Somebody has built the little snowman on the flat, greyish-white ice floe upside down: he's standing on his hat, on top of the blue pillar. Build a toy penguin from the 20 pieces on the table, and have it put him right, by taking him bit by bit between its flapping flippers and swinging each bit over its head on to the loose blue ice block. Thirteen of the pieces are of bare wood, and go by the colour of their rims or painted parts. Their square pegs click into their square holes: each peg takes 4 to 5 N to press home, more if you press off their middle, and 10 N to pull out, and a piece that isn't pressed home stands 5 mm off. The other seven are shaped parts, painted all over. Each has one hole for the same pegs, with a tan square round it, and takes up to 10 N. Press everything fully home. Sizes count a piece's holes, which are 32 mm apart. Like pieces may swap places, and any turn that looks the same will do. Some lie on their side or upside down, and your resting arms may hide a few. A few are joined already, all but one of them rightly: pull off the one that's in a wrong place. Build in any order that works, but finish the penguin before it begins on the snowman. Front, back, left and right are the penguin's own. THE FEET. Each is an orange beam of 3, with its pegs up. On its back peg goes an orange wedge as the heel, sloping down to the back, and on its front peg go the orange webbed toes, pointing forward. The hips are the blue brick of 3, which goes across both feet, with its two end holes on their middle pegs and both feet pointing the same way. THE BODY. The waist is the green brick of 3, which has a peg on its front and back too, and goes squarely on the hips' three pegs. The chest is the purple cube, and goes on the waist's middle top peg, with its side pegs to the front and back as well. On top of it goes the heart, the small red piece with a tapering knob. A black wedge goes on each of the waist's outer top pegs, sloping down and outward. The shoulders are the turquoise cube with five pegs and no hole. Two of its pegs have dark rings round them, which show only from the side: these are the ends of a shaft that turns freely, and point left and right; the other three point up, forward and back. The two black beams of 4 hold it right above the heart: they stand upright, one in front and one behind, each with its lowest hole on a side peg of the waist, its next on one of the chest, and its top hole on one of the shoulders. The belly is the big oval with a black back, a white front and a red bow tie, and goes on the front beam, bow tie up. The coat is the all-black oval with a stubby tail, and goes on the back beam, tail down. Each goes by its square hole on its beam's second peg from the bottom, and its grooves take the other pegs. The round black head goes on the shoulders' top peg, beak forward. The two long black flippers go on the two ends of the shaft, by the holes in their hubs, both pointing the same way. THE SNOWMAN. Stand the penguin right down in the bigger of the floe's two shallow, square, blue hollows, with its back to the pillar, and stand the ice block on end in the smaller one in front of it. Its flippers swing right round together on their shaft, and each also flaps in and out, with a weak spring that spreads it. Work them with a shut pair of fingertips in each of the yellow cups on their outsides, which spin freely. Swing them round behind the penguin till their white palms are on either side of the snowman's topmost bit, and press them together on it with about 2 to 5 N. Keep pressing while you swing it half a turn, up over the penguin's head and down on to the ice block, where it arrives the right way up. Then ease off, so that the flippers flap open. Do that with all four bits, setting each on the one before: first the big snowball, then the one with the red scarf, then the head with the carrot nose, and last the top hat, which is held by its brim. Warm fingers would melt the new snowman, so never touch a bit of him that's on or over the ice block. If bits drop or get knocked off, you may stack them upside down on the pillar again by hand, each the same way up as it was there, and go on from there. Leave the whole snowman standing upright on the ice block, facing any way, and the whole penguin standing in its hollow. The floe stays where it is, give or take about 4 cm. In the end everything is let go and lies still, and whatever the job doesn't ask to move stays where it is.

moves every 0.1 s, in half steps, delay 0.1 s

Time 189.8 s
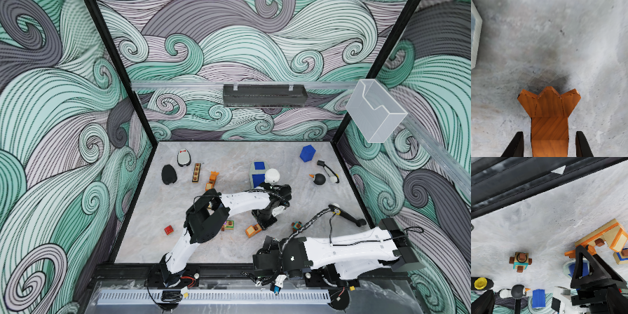C548 R543686305509588546407491536095 L528709335499600499552500415045

R564482519498542513500 L499450498
R555486527496548517500 L492438494502500499500
R549488526496550517500 L481436490502500496500
R541490526496548517500 L456442477505498493500
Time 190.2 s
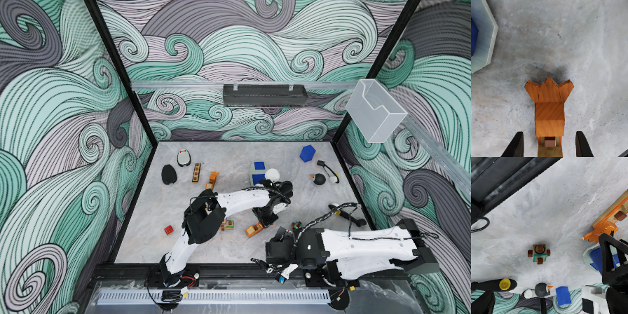C548 R551682309511590543418484554095 L529702336501600501552500415045

R537494521496544517500 L438452469506498489500
R529496515497534515500 L437468470508498491500
R530494514497536515500 L442476494513492484500
R533494514497540518500 L442484516517486477500
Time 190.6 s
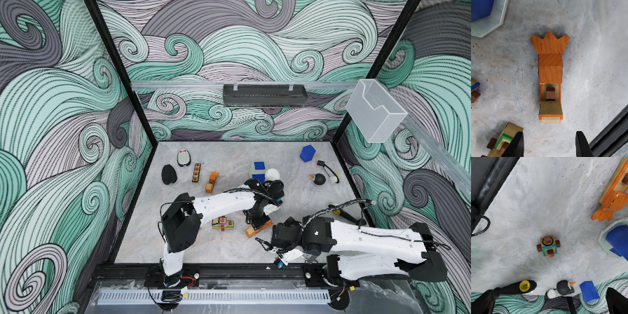C548 R556680313513591539433479571095 L518692330506600504553500415045

R526496509496532514500 L460496521514486483500
R525496507499532514500 L471504543514482483500
R525496505499532514500 L484514567514478480500
R525496507499532514500 L475526569513476484500
